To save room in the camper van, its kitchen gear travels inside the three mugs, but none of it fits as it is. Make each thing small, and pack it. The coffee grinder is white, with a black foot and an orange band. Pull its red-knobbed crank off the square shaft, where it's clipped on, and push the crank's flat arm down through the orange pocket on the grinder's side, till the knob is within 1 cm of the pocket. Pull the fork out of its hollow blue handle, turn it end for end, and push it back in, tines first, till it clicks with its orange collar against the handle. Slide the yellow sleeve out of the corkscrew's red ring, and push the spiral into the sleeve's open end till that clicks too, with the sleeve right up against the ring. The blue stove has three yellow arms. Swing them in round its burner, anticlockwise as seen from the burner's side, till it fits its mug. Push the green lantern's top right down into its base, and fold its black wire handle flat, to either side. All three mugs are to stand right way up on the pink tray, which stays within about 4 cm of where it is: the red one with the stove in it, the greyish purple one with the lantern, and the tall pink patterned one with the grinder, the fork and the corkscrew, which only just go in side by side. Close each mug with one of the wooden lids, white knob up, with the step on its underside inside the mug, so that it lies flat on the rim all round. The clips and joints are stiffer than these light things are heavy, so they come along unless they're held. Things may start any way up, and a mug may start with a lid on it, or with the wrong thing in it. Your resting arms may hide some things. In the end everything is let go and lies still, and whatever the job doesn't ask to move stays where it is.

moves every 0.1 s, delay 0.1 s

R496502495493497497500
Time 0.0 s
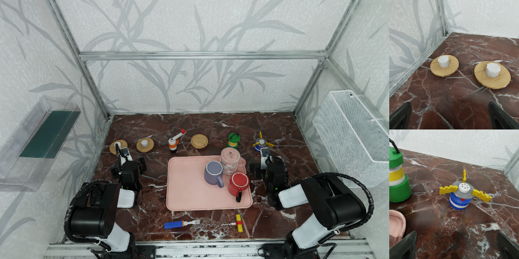C550 R584703376509536593598478498095 L422698372457533584590508543096

R493504490486493494500
R489494489484489492500
R485484492484486492500
R482483490482482491500
R480486487480479490500
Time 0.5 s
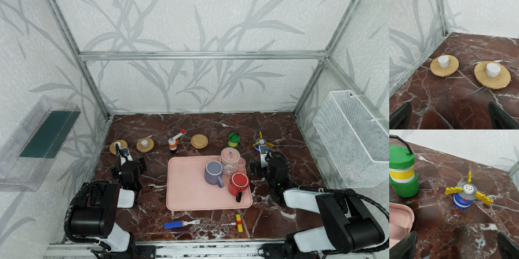C550 R581698374504545589596474509095 L422698372457533584590508543096

R478487483477475489500
R477486481476471489500
R474483479475466490500
R473481476475463492500
R469481472475457495500
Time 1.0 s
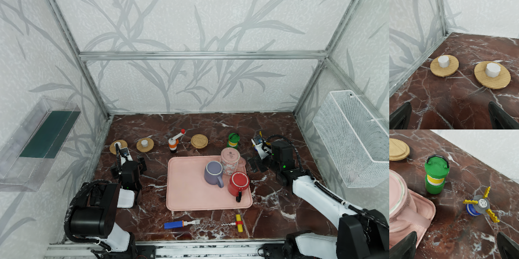C550 R573685373483562577585469543095 L422698372457533584590508543096

R466483470474453498500
R463489475477449504500
R460491479480447509500
R461513486483453514500
R462530492486460516500
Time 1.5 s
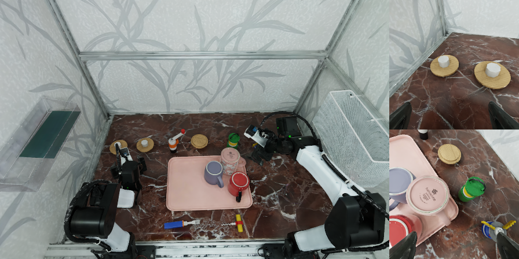C550 R562676373451575544550483585095 L422698372457533584590508543096

R466541489488473514500
R470539489492483511500
R479518491497490508500
R485505493500493506500
R490499496500495504500
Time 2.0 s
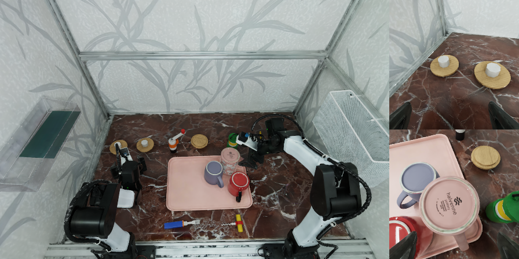C550 R554690372434573520528499596095 L422698372457533584590508543096

R493500495499496503500
R493501495498497503500
R493501495498497503500
R494501495498498503500
R496501496
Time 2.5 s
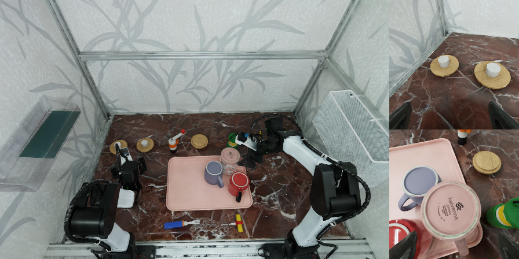C550 R552689372433571519526498597095 L422698372457533584590508543096

R499501497
R500502497
R500502498
R501503498
R501502499
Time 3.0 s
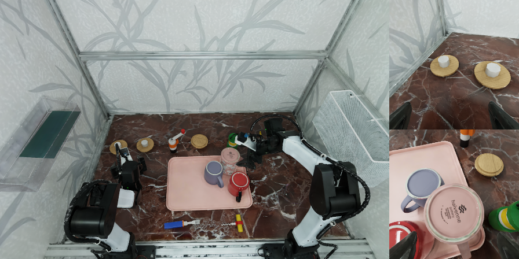C550 R551689371431570518524500597095 L422698372457533584590508543096

R501502499
hold
hold
R499501506501508499500
R496502512502516500500
R494502514502522499500
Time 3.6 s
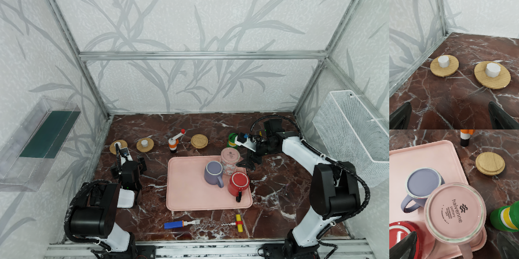C550 R551690371431570517525501597095 L422698372457533584590508543096

R494495517505526499500
R493490518508527499500
R492490516508527500500
R491494517507520500500
R493495519507514500500
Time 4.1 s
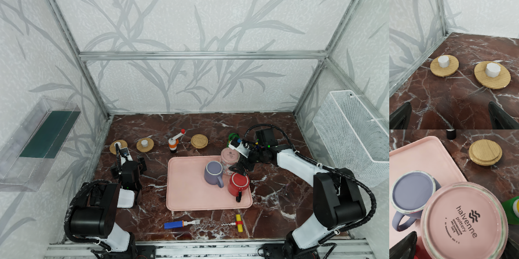C550 R546697369438573530547504588095 L422698372457533584590508543096

R495495520506510500500
R496498517505507500500
R496501514504505500500
R497502513504504499500
R497502512504504499500
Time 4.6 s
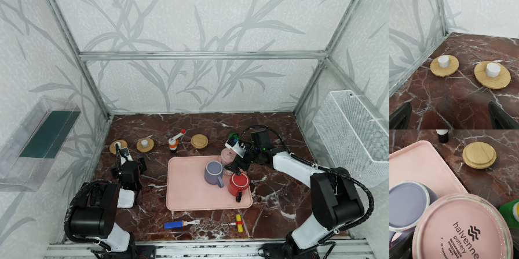C550 R543698371440572535552502585095 L422698372457533584590508543096

R497501513504504499500
R497501513504504500500
R499499512504504500500
R500497511504504500500
R501495510504504500500
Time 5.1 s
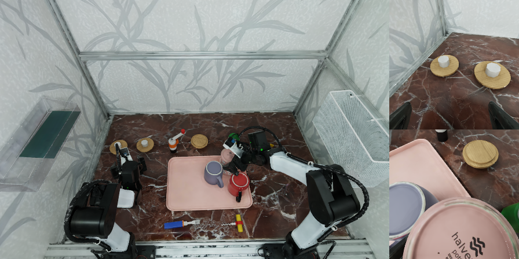C550 R541700372440572535553502585095 L422698372457533584590508543096

R501496509504504499500
R501495509504503499500
R501495509504503499500
R501496508503503500500
R500496506502502500500
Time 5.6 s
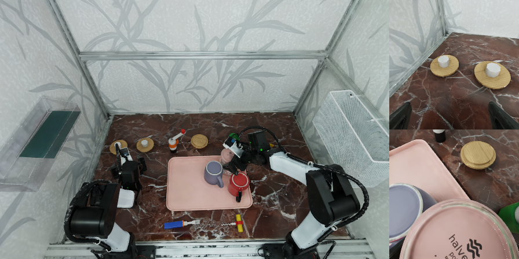C550 R541700373441572537554501584095 L422698372457533584590508543096

R500497504
R500498502
R500498502
R500498502
R500498501
R500498501
R500498501
R500498502
R500498501
hold
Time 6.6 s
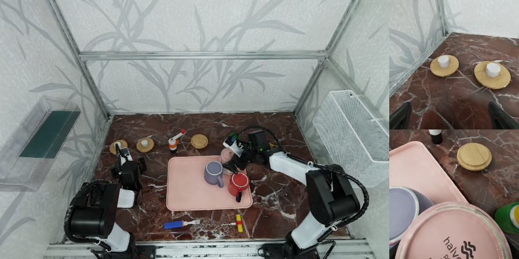C550 R541700374442571539555500583095 L422698372457533584590508543096

hold
hold
R500500500500500500460 L500500500500500500460
R500500500500500500460 L500500500500500500460
R500500500500500500460 L500500500500500500460
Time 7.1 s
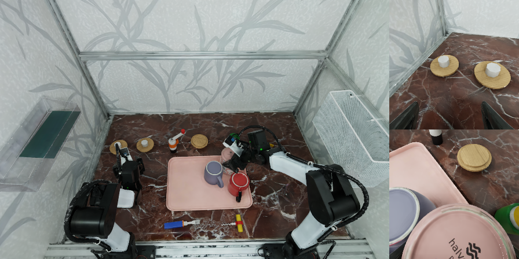C550 R541699374441571539555500583083 L422698372457533584590508543068

R500500500500500500460 L500500500500500500473
R500500500500500500460 L500500500500500500482
L500500500500500500495
hold
hold
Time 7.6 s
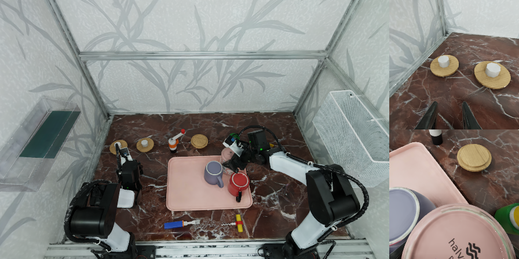C550 R541699374441571539555500583084 L422698372457533584590508543030

hold
R501489497499500499490 L518495500499506502500
R502479494497500499490 L536489500498512504500
R502469494496501499490 L557479500500521507500
R501459495497501501490 L566472500502526509500
R499450498498503503490 L571470497504530511500
R497443500498505506490 L575471494504533512500
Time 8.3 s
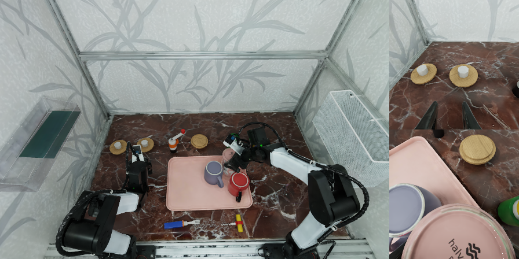C550 R543697372445577532556506583084 L440690373475528593597512523030

R498440495490510508490 L578469488507537514500
R498442487481514510490 L579467483509538514500
R497434482469523514490 L579466477512540515500
R495427479459530518490 L579466471514541515500
R494431479452536520490 L577464464518542515500
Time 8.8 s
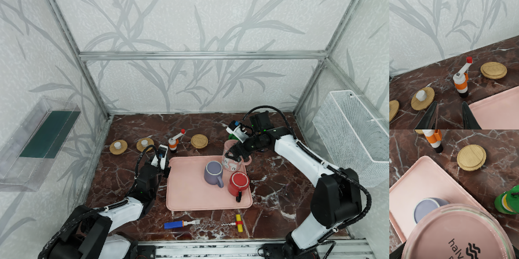C550 R542678371445579527568524569084 L470677368517516597594526479030

R494443477446539520490 L575462458521542515500
R496462471441540519490 L571459451525542513500
R495473467439541517490 L567458447528542511500
R495480467441540515490 L559463453528539508500
R494483468445539514490 L553469461528536507500
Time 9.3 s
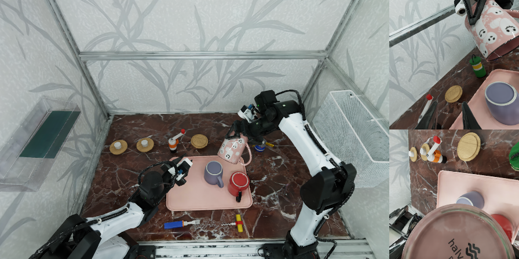C550 R541660368440579509580560505084 L497665354563501578568549445030

R494491470450536512490 L547477481520525504500
R495498471453533511490 L544480498514516502500
R495511472459527510490 L530479502510509499500
R495523471462523508490 L515481501507505498500
R495513477475515507490 L505486498505503498500
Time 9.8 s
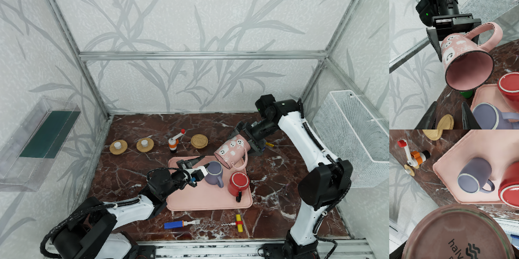C550 R541664360436576492564549441084 L512662350580494559549562439030

R493493486488509508490 L504488497504502498500
R492479493498505509490 L504488498504502498500
R492477493500503509490 L503489498503502498500
R494478490499502508490 L503490499503502499500
R494478489499501508490 L502493499
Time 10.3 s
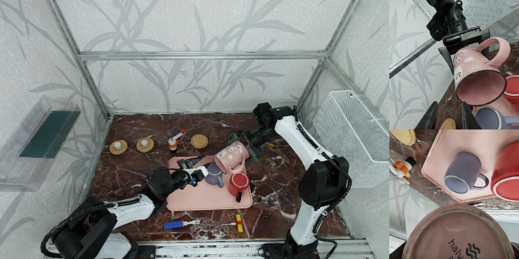C550 R541670359435575488558538428084 L513660350581492558549563440030

R495481489499501508490 L501496499
R496487491499500506490
R497496494498500503490
R498502497
R499504499
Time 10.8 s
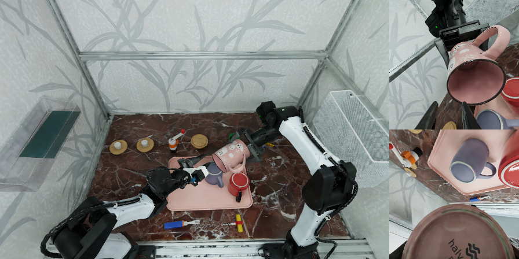C550 R540663356430570490554543428084 L514658349582491557549564440030

R500504500
R500502501
R500502501
R500502501
R500502501
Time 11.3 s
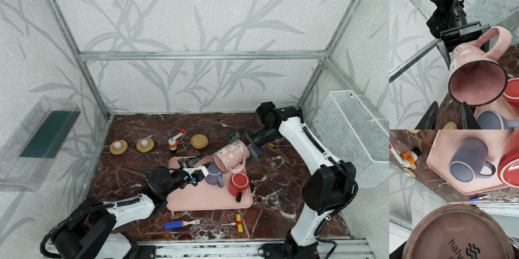C550 R540664356429570489554543427084 L514658349582490557549564441030

R501502501
R501502501
R500502501
R500502501 L508496503503499501500
R500502501 L515491506506499503500
R501502501 L518492509505499503500
R500502501 L516501513502498503500
R500502501 L512510513499497503500
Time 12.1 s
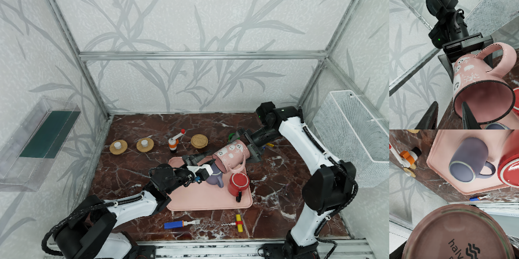C550 R540664356429570489554543427084 L518652350583486554548568444030

R500502501 L510513512498497503500
R501502501 L507510510498498502500
L506508510498498502500
L507508510498498501500
L508509510498498502500
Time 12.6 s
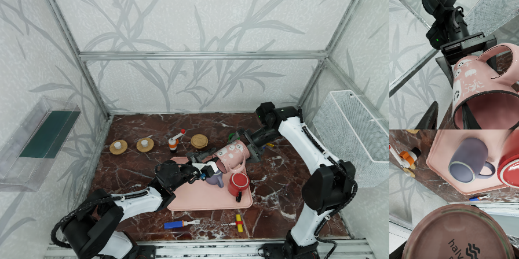C550 R540664356430570489554542427084 L522652352583487554547569445030

L507510508498498502500
L504509506498498501500
L502509506498497501500
L501510506498497501500
L501509505498498501500
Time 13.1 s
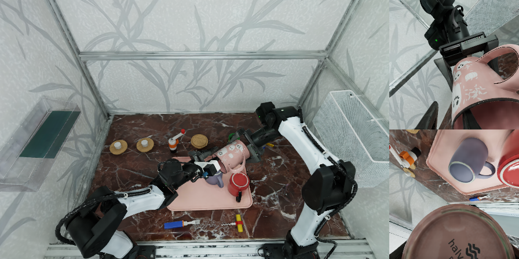C550 R540664356430570489554542427084 L524653353583488554547569444030

L500509505498498501500
L500506504
L499503503
hold
hold
